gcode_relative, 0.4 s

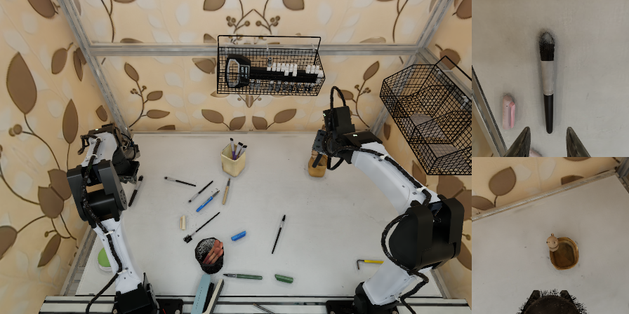R 460 -247 233, 70 -12 -70, -29 -95 -13, 19. L 417 454 77, 4 0 -100, -10 -99 -1, 33. Camera -141 44 857, 66 1 -75, 1 -100 -1

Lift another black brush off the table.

T1 G91 G1 X0.5 Y-0.4 Z-0.2 A0.0 B0.0 C0.0 S0.0
T2 G91 G1 X-0.3 Y-0.5 Z-0.1 A-0.1 B0.2 C0.0 S34.0
